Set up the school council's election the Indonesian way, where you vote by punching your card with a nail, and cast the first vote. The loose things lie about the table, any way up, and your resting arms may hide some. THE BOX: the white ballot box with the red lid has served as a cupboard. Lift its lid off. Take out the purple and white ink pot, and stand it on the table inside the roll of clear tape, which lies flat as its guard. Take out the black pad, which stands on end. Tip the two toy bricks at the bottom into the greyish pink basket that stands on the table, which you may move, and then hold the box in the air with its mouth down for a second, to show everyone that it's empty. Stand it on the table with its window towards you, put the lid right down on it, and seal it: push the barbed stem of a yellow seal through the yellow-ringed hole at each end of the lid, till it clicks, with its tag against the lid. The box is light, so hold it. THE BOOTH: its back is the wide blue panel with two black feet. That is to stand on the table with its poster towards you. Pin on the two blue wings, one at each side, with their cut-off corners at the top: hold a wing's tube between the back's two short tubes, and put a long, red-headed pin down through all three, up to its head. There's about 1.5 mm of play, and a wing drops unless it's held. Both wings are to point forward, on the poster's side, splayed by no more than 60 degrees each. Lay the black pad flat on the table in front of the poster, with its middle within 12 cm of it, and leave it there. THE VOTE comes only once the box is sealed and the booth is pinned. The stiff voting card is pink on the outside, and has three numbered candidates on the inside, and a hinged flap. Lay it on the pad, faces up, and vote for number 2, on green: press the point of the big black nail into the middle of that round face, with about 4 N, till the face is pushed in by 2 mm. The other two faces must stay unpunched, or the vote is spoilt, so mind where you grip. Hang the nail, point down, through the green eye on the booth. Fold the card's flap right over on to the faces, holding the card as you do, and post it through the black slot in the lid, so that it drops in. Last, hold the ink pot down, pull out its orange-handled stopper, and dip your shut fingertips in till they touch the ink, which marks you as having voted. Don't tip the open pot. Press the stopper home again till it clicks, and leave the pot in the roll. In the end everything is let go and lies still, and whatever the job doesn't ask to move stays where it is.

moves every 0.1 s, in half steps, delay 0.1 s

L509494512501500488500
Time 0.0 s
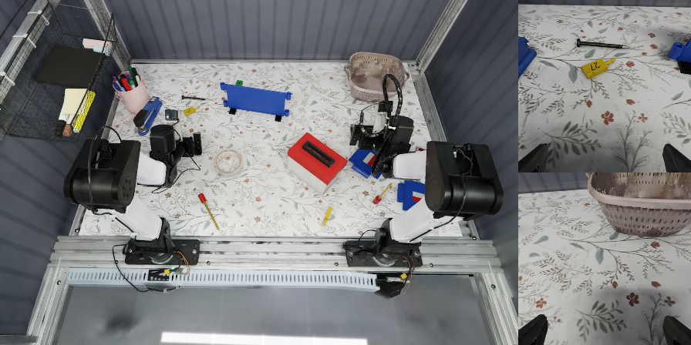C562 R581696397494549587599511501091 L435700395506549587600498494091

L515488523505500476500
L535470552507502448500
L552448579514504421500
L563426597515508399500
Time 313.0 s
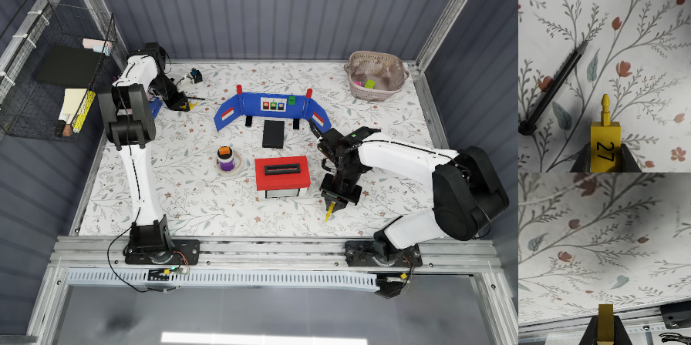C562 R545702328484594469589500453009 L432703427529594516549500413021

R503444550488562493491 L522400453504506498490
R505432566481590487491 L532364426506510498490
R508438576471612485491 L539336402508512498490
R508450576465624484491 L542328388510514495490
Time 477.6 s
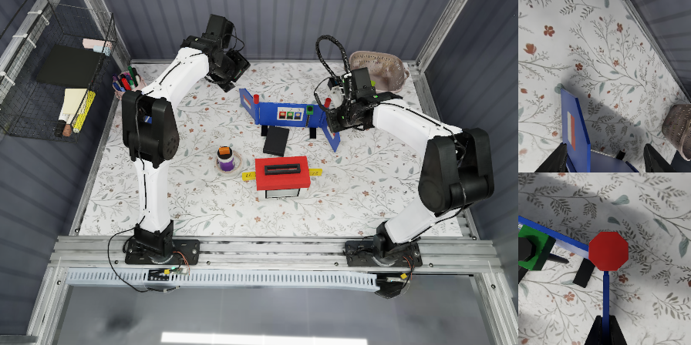C562 R552687395484585550595500531004 L482672429532582548570446547060

R490506509498480502497
R490506503498486502497
R488506503498490502497
R488506503498492502497
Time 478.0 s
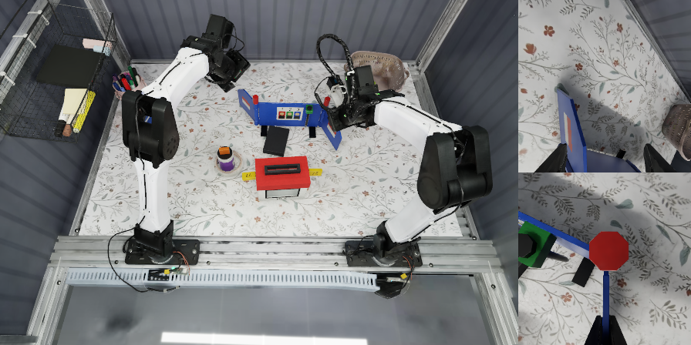C562 R552687396481585549593500536004 L482672429532582548570446547060

R490506503498492502497
R490506503498492502497
R490506503498492502497
R490506503498492502497
R490506503498492502497
R490506503498494502497
R492506500
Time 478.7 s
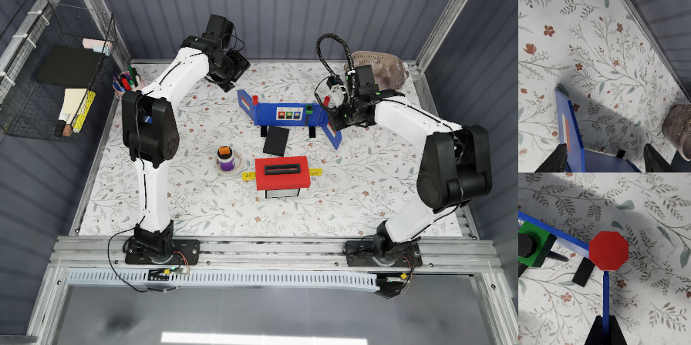C562 R552687397480585549593500538004 L482672429532582548570446547060

R494506500
R494506498
R494506498
R492504500
R490504499
R482502499
R478500499
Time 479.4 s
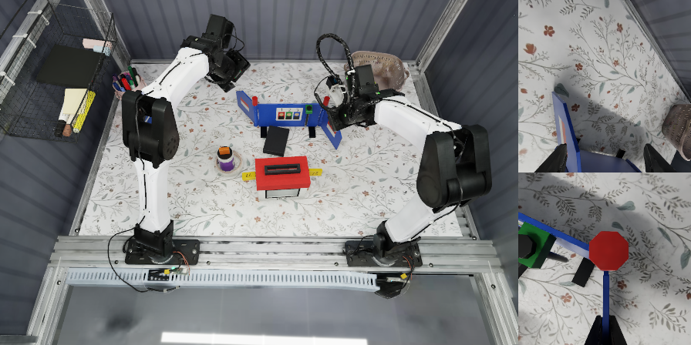C562 R552687397480585549592500538004 L482672429532582548570446547060

R476500499
R474500499
R470500498
R468502498
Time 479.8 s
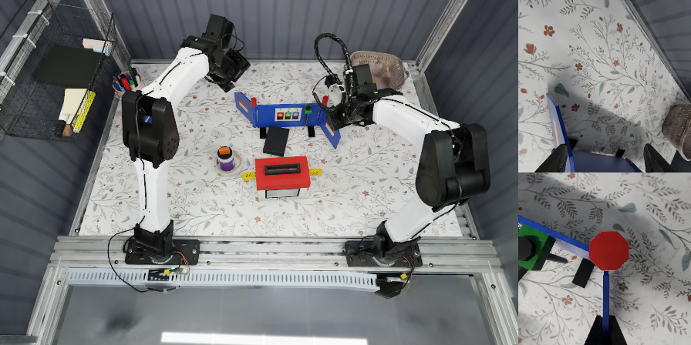C562 R551687397481585549592499538004 L482672429532582548570446547060

R470500496
R470500496496498504497
R474500493496498504497
R478500493496496504497
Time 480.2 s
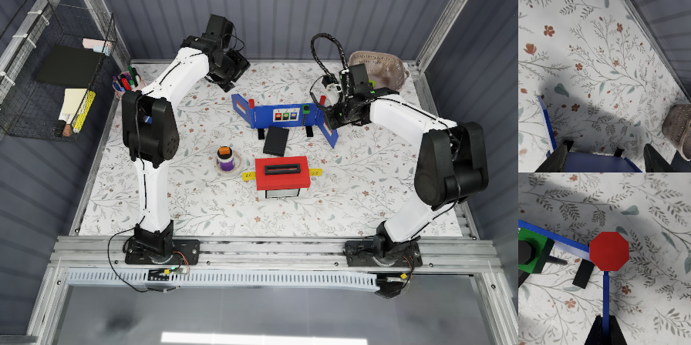C562 R549687398481585549593499538004 L482672429532582548570446547060

R480502491496496504497
R480502491496496504497
R480502491496496504497
R480502491496496504497
R480502491496496504497
R482500493496498504497
R486502493
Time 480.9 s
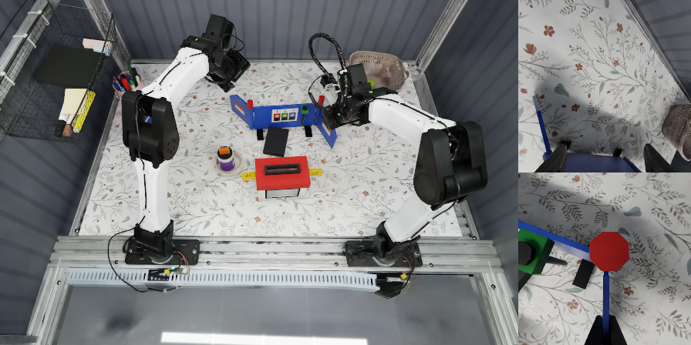C562 R548687398481585549592499538004 L482672429532582548570446547060

R492500494
R496502494
R496500494
R496500494
R496500494
R496500494
R496500494
R496500494
R496500494
R498500494
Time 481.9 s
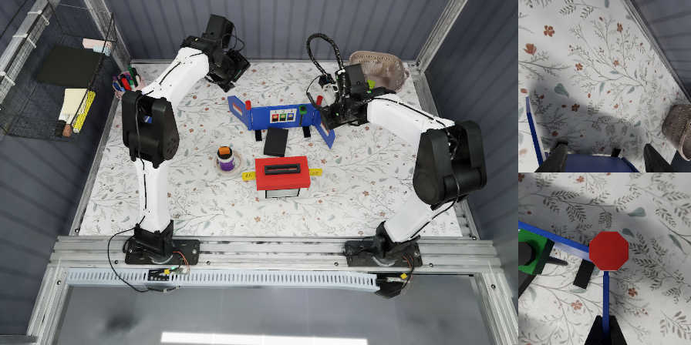C562 R547687398480585548592499539004 L482672429532582548570446547060

R498500496
R498500496
R498502496
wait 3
L496498498502512506500
L488498499505526512500
L476494495511556523500
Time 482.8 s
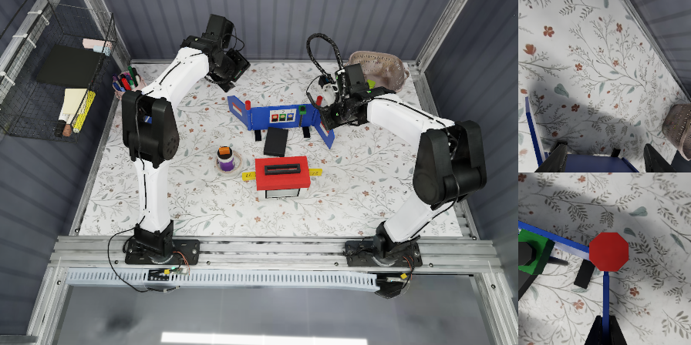C562 R547687397480585548592500539004 L482672429532582548571446545060

L463496490516582535500
L451500484522604543500
L449508477525620549500
L458510466530630547500
